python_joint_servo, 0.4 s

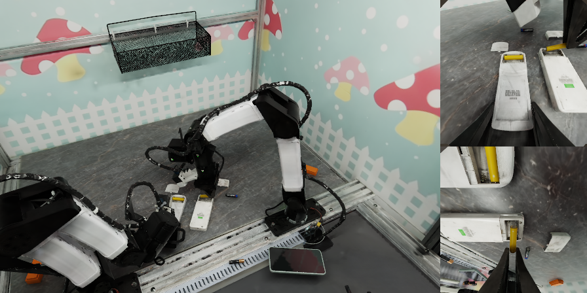R joints 51 103 69 -64 0 -4, 177 -84 47, -9 -11 -99, 82 -57 -1, 9. L joints -80 76 7 26 -36 -29, 141 77 13, 69 -46 -56, -57 -82 -1, 52. Camera -416 156 759, 71 -33 -63, -43 -90 -1
right.servo_j([0.890, 1.796, 1.213, -1.115, -0.004, -0.078])
right.gripper.move(0.009)
left.servo_j([-1.404, 1.331, 0.115, 0.450, -0.634, -0.505])
left.gripper.move(0.052)

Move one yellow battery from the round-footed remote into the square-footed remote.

right.servo_j([0.888, 1.786, 1.215, -1.116, 0.007, -0.075])
right.gripper.move(0.003)
left.servo_j([-1.404, 1.331, 0.115, 0.450, -0.634, -0.504])
left.gripper.move(0.012)
